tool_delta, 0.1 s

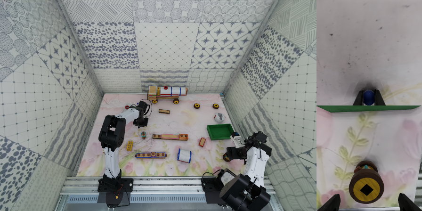R 467 793 262, 5 97 24, 100 -6 2, 76. L -121 878 511, 4 99 17, 99 -1 -17, 14. Camera 894, 0 78 63, 100 0 0

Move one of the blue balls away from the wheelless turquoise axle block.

R500500500500500500501 L502492469500504500486
